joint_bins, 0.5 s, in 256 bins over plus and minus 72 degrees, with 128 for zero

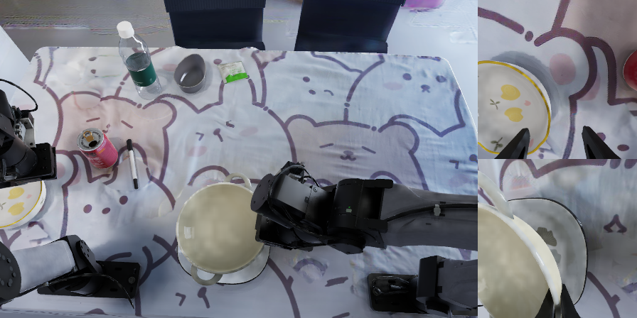R joints 74 79 52 -36 3 79, 90 -20 97, 17 42 -89, -6 -90 -43, 5. L joints 28 70 47 -54 -6 11, 192 459 81, 12 20 -97, 31 -94 -16, 56. Camera -85 6 720, 46 4 -89, 5 -100 -2

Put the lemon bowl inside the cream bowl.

128 128 128 129 128 128 0 128 128 128 129 128 128 156
